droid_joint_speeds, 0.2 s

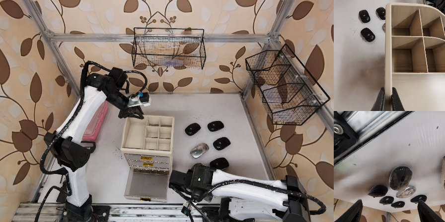R joints 74 64 48 -77 22 -74, 98 -185 111, 34 -15 -93, 52 85 5, 80. L joints -21 114 129 -92 38 69, 334 64 278, -5 -63 -77, -100 7 0, 9. Camera -129 -58 883, 63 1 -78, 1 -100 -1

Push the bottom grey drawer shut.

[0.76, 0.15, 0.06, 0.04, 0.03, 0.07, 0.12, 0.00, 0.00, 0.00, 0.00, 0.00, 0.00, 0.97]
